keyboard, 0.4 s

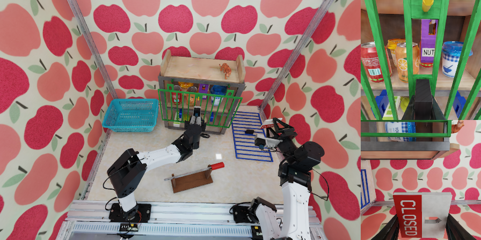R 406 526 391, -16 -1 99, -1 -100 -2, 61. L 84 581 502, 16 0 99, 99 0 -16, 17. Camera 867, 0 78 62, 100 0 0

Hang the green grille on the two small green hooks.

R> x41 L> d1 w5 x17
